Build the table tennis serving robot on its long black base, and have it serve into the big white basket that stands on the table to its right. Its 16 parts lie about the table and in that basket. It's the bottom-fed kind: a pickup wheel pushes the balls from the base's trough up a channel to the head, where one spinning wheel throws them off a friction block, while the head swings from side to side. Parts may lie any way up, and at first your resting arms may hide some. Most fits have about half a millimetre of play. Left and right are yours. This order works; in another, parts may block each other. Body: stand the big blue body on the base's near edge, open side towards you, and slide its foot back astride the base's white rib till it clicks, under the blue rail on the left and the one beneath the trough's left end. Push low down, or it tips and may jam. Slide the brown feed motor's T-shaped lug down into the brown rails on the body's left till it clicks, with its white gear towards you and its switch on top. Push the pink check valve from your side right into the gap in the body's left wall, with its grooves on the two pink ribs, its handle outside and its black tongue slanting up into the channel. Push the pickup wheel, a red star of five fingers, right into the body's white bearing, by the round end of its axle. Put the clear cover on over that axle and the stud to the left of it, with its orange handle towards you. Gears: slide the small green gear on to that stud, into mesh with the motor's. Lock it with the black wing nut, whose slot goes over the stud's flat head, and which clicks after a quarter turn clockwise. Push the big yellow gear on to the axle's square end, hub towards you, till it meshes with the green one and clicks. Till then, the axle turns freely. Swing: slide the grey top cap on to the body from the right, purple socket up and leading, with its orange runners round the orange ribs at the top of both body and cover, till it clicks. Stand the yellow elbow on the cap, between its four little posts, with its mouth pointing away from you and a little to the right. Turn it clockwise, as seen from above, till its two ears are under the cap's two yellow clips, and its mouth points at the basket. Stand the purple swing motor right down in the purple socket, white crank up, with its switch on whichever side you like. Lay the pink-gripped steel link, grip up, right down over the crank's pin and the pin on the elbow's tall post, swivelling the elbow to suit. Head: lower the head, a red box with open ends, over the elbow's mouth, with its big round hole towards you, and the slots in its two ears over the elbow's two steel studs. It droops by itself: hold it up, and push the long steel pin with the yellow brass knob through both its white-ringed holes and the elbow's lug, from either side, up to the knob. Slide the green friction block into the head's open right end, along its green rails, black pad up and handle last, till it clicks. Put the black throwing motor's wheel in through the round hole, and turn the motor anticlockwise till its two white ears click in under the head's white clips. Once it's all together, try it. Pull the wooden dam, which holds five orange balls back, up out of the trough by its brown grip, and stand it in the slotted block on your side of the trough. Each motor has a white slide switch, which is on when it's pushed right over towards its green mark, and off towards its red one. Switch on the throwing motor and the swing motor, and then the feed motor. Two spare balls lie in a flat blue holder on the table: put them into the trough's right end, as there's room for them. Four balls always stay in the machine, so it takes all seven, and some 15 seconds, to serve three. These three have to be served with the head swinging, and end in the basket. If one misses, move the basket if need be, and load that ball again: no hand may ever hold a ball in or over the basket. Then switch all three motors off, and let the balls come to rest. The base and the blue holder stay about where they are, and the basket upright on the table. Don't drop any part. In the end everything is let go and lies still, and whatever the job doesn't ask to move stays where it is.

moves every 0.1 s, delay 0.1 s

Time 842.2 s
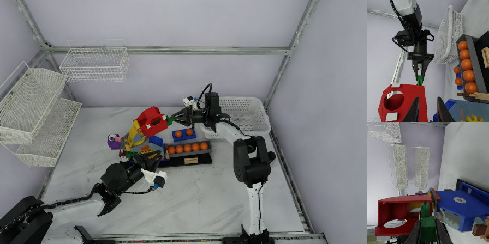C550 R484670399401513507514599510017 L479672352569501572515598485022

R490502492
R491502493499503500490
R492501493499503500490
R490502492
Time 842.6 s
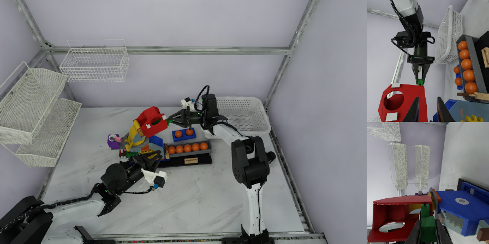C550 R481671398401512507513599509018 L479672352569501572515598485022

R490501492
R490501492
R491501492
R491501492
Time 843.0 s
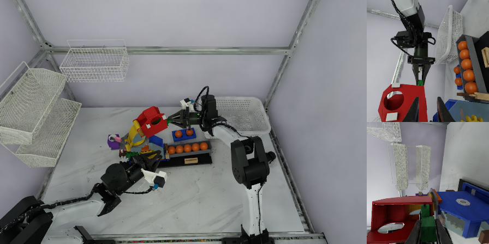C550 R481671398401512508512599509017 L479672352569501572515598485022

R491501492
R492501492
R492501492
R492501492
R491501492
R492501492
R492501493
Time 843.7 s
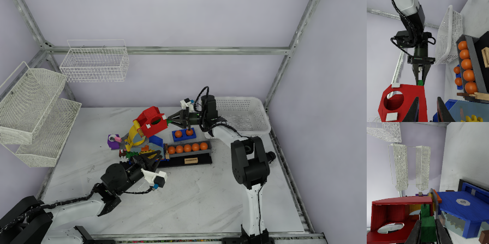C550 R481671397401512509513599509018 L479672352569501572515598485022

R492501493
R492501493
R492501493
R492501493
R492501493
R492501494
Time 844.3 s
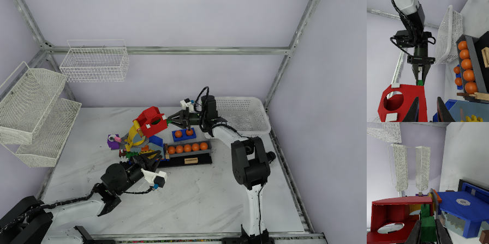C550 R481670397401512510513599509018 L479672352569501572515598485022

R492502495
R492502495
R492502495
R492502495
R492502495
R492502495
R492502495
R492502495
R492502495
R495501496
R497501498
R499501500500500500490
R502500501
R502500501500500500523
R501500501500500500523
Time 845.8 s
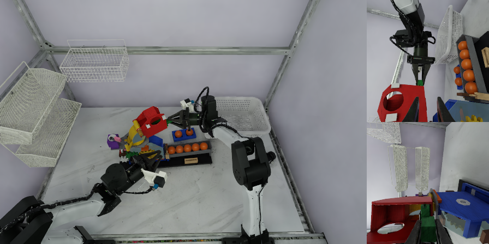C550 R481670397401513510514599509019 L479672352569501572515598485022

R501500501500500500519
R506499501
R511498504
R511498504
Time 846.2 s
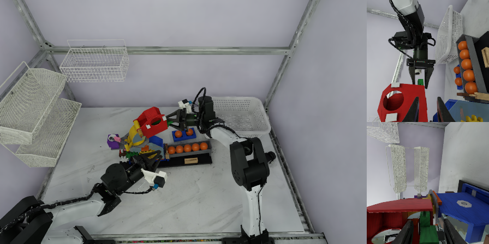C550 R478671396402514511515598509039 L479672352569501572515598485022

R511498503
R511498503
R511498503
R511497503
R511497503
R511497503
R511497503
R511497503
R509497501
R508497501
R505498500
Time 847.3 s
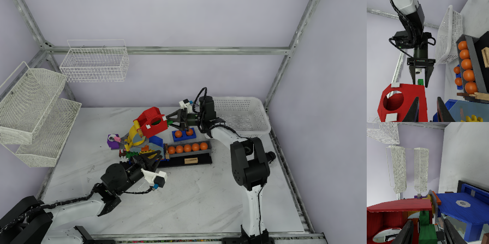C550 R480671397402514511515599509039 L479672352569501572515598485022

R502498498
R501498498
R501498499
R501498499
R501498499
R501498499
R501498499
R501498499
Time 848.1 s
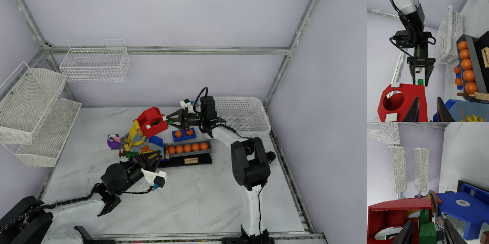C550 R480671397401513511514599509039 L479672352569501572515598485022

hold
hold
hold
hold
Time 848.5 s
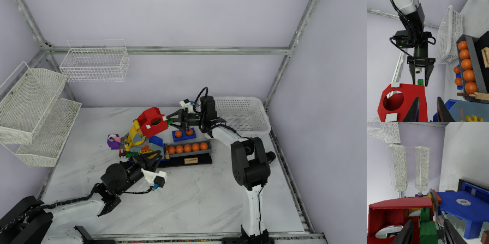C550 R480671397401513510514599508039 L479672352569501572515598485022

R507499499
R512498497
R517498497
R519496495
R514492494
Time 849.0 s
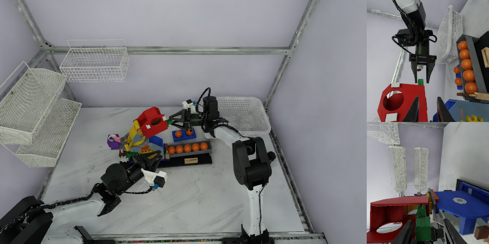C550 R485673398401513511514599507039 L479672352569501572515598485022

R512489492
R510488493
R510490493
R510490494
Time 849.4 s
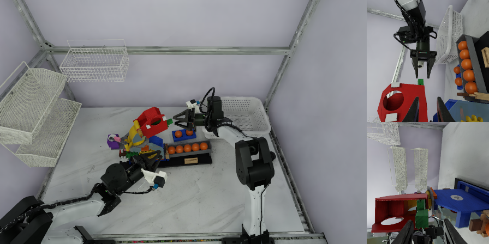C550 R488672398401513511514599507039 L479672352569501572515598485022

R509490494
R509489494
R507489494
R504489494
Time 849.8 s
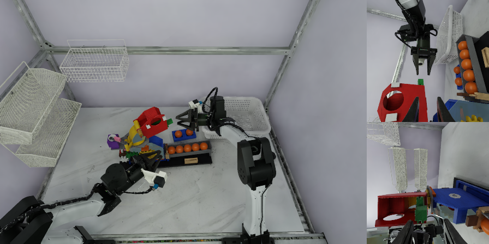C550 R491672398401513511514599507039 L479672352569501572515598485022

R501488494
R500488493
R500488494
R500488494
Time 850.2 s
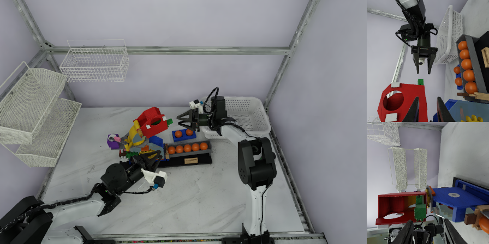C550 R492672398401513510514599507039 L479672352569501572515598485022

R500488494
R500488494
R500488494
R500490495
R499495496
R499501498
